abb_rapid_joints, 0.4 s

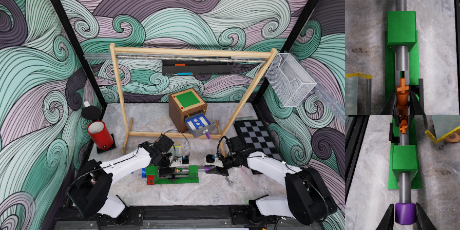R joints 17 78 35 -29 -48 -66, 193 -111 86, -2 77 -64, 100 3 0, 26. L joints -40 84 49 -36 22 44, 188 57 86, 0 -49 -87, -100 -1 1, 18. Camera -128 68 888, 65 0 -76, -1 -100 0
T_ROB_R: MoveAbsJ [16.8,77.9,34.6,-28.8,-47.9,-66.4], vmax, fine, tool0;
T_ROB_R: g_MoveTo 26.0;
T_ROB_L: MoveAbsJ [-40.4,83.7,49.3,-35.6,21.7,44.4], vmax, fine, tool0;
T_ROB_L: g_MoveTo 18.2;

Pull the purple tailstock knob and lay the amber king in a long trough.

T_ROB_R: MoveAbsJ [16.7,77.9,34.6,-29.0,-47.9,-66.4], vmax, fine, tool0;
T_ROB_R: g_MoveTo 20.9;
T_ROB_L: MoveAbsJ [-40.9,81.7,53.9,-41.4,21.8,43.7], vmax, fine, tool0;
T_ROB_L: g_MoveTo 12.0;
